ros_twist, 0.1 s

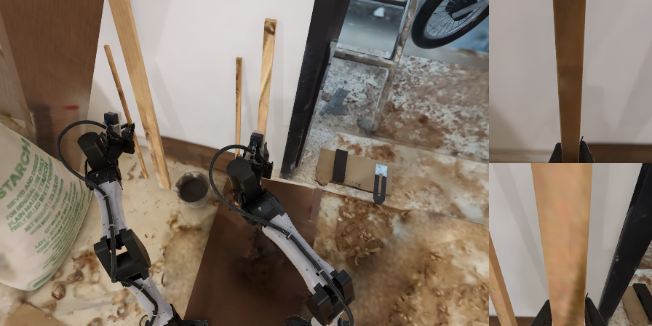R 477 -36 382, 95 -24 -21, -24 -97 2, 25. L 606 390 293, 94 -25 -24, -25 -97 1, 12. Camera 0 -1 1186, 46 1 -89, 0 -100 -1

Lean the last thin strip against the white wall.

right_twist: {linear: {x: 0.022, y: -0.007, z: -0.044}, angular: {x: 0.00, y: 0.00, z: 0.00}}
right_gripper: {position: 0.000}
left_twist: {linear: {x: 0.017, y: 0.003, z: -0.029}, angular: {x: 0.01, y: 0.04, z: -0.01}}
left_gripper: {position: 0.000}
